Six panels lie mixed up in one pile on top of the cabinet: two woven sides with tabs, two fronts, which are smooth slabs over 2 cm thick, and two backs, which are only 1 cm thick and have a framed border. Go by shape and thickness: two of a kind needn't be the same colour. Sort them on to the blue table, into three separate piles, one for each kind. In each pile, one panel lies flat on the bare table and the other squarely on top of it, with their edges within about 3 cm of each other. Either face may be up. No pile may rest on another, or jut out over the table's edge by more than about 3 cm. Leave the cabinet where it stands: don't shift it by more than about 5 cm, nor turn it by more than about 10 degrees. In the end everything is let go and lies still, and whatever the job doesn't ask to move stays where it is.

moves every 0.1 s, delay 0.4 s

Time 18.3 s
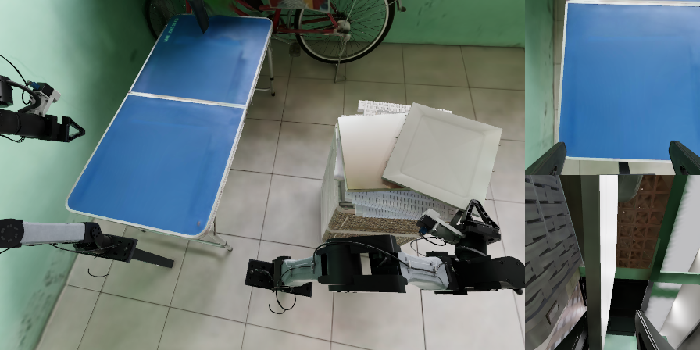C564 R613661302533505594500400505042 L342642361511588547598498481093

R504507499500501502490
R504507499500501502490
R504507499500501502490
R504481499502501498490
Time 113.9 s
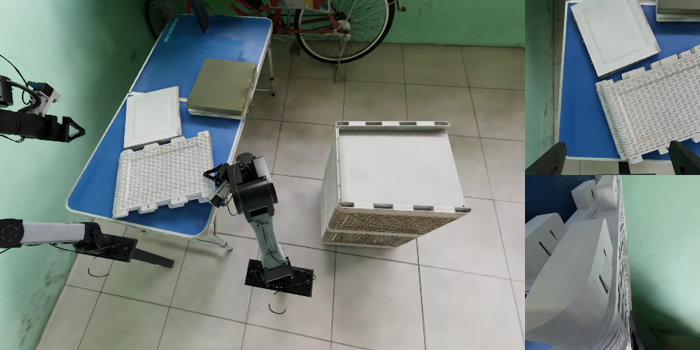C564 R426703348405523520482404522035 L342642360511588547598498481093

R495494509495505486512
R497496508494506485509
R498497508492507485512
R499498508491508485508
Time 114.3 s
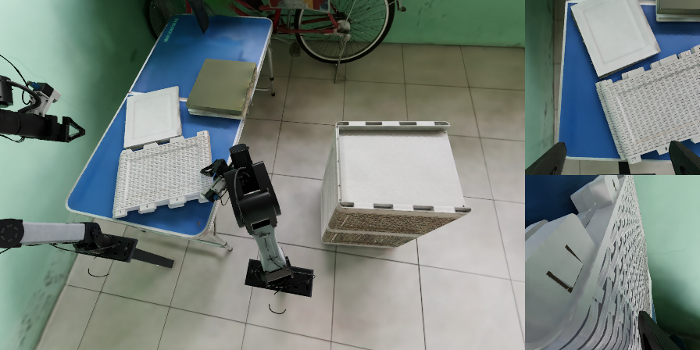C564 R425703350410540518469412537052 L342642360511588547598498481093

R500498507496506490500
R500496507501504496500
R499495504502502498500
R498494502
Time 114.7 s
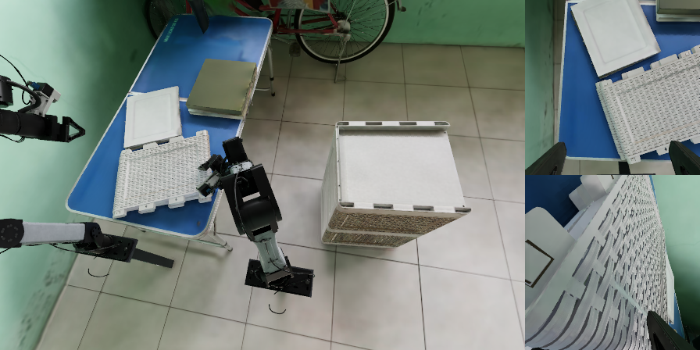C564 R426703350418556515458424550068 L342642360511588547598498481093

R498494502
R498495501
R498497500
R498497500
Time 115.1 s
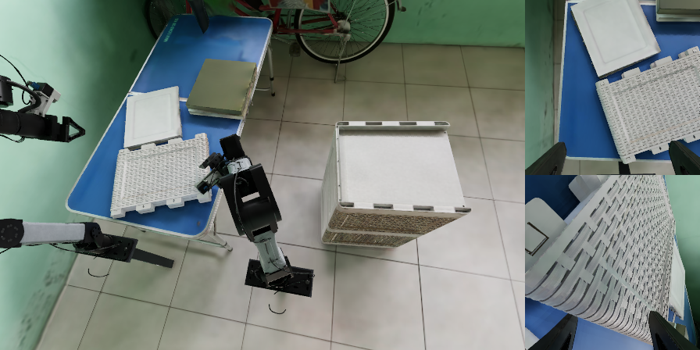C564 R426703352421559517456426551068 L342642360511588547598498481093

R498497500
R498497500
R498497500
R498497500
R498498500
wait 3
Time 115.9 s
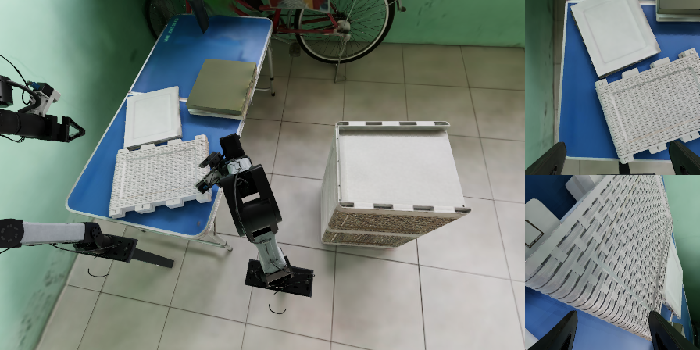C564 R426702352421558518457425550068 L342642360511588547598498481093

hold
hold
R511495502500501498500
R521491505500503494500
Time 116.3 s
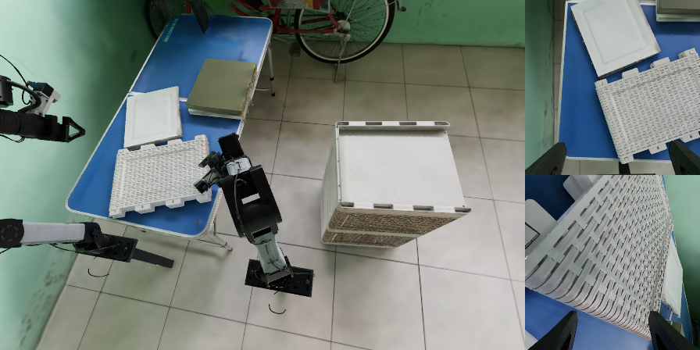C564 R426702352421559519456426551068 L342642360511588547598498481093

R529491505501503492500
R533494507502503491500
R531488504502502492500
R527479502502501494500
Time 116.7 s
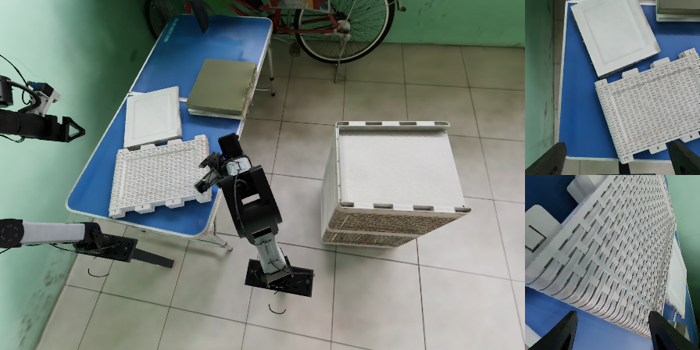C564 R428701350424563516454430555068 L342642360511588547598498481093

R527461508506508498500
R530450513508515500500
R536463514507524499508
R540481513505530499508
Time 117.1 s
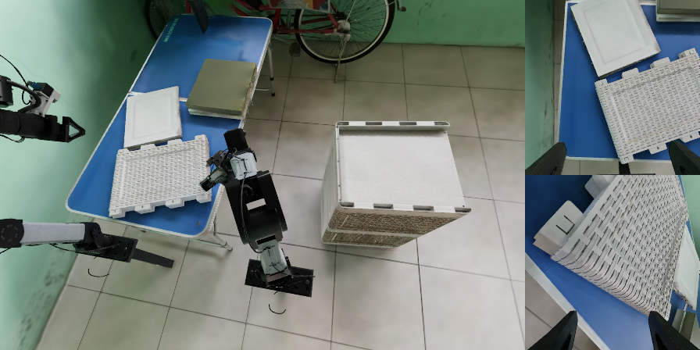C564 R436697349430569515450436559068 L342642360511588547598498481093

R545495512503534498508
R551502509500537497505
R556497510501538496507
R560493509502539495505
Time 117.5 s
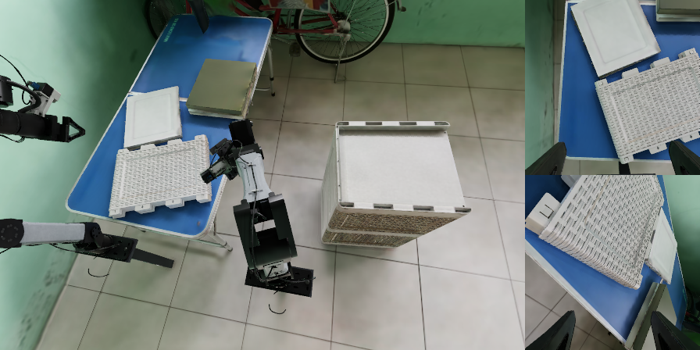C564 R444679354433564538462426556075 L342642360511588547598498481093

R564494504502540493507
R566497499501540492505
R564500496500537492505
R560502494499533492500
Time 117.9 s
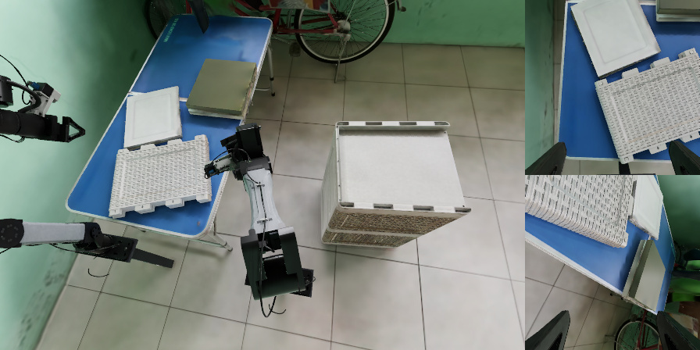C564 R458673356452562563481423561084 L342642360511588547598498481093

R540506498499522494500
R522509502499512496500
R512513503497506497500
R509514502497504498500
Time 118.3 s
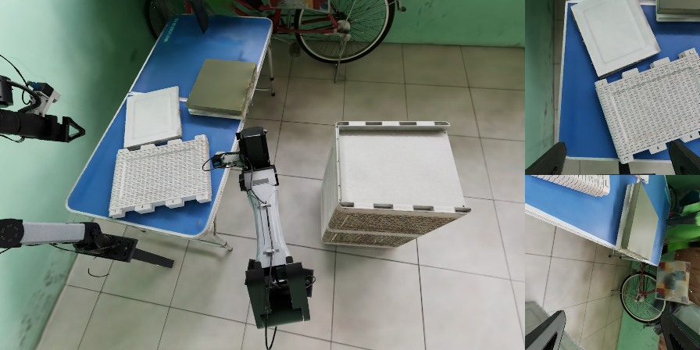C564 R475665355482559579498420560091 L342642360511588547598498481093

R508514502497503498500
R507514502497503499500
R507514502497503499500
R507514502497503499500
